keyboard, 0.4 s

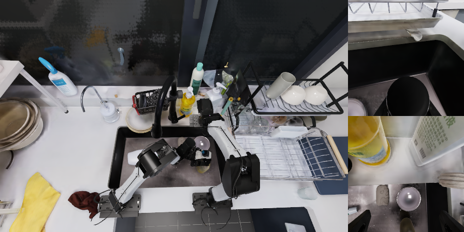R 193 759 409, 11 87 48, 99 -11 -2, 94. L 236 903 212, 91 38 -20, -20 -3 -98, 42. Camera 1079, 4 87 50, 100 -4 0

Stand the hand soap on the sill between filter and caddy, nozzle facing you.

L> a82 f1 w4 k1 q5 x42
